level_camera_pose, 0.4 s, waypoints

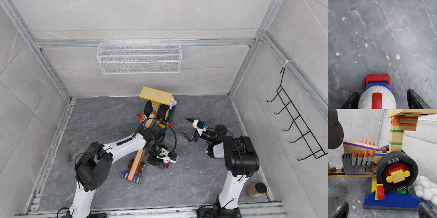R 129 767 479, -91 -2 42, 42 -21 88, 83. L 18 873 320, 47 85 -22, -37 -4 -93, 58. Camera 912, 2 79 61, 100 -2 0
R532692370409498542542479588083 L504718330547585478463496407058

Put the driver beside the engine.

R532692370409498542542479588082 L506721331547586480463498407059
